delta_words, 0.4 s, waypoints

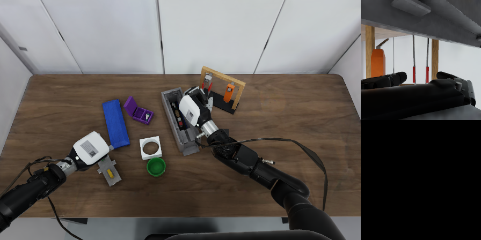R 83 708 492, 45 34 83, -88 0 48, 49, tips -49 124 171, -45 189 168, -39 123 101, -55 122 97, -76 121 92. L -280 794 285, -15 97 21, 83 1 55, 9, tips 27 143 171, 25 167 171, 27 120 107, 46 120 106, 66 124 106. Camera 828, 0 88 47, 100 0 0

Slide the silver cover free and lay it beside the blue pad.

R right 0 tipaway 0 open 7t500500500i500500500 L right 2 down 8 away 2 tipaway 1 tipright 1 close 9t500500500m500500500
